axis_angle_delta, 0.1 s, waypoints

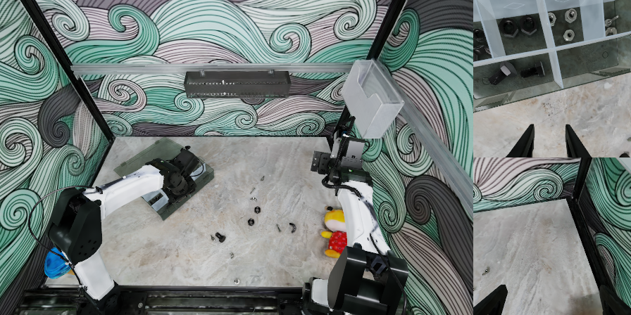R 400 -400 245, 76 -15 -64, -20 -98 0, 92. L 353 123 106, 31 2 -95, 59 -79 18, 31. Camera -109 -85 866, 64 1 -76, 1 -100 -1

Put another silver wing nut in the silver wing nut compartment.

right position: -0.1 0.0 0.0; rotation: -0.25 -0.93 0.27 0.5
left position: -2.4 -1.2 0.5; rotation: -0.19 -0.44 0.88 2.0; gripper: 3.0
